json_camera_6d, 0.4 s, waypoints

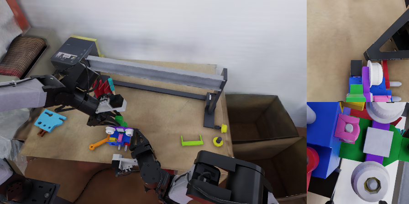R -54 119 676, -30 -75 59, -22 -55 -81, 43. L -123 64 655, 70 47 54, -12 82 -57, 27. Camera 673, 0 -58 -81
{"right": {"position": [-0.054, 0.119, 0.676], "rotation": [-0.927, 0.374, -0.001, -0.221, -0.550, -0.806], "gripper": 0.043}, "left": {"position": [-0.123, 0.064, 0.655], "rotation": [0.706, -0.332, -0.626, -0.119, 0.815, -0.567], "gripper": 0.027}}

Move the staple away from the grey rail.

{"right": {"position": [-0.055, 0.156, 0.635], "rotation": [-0.907, 0.382, -0.179, -0.117, -0.636, -0.763], "gripper": 0.043}, "left": {"position": [-0.154, 0.053, 0.631], "rotation": [0.708, -0.333, -0.623, -0.118, 0.813, -0.570], "gripper": 0.028}}
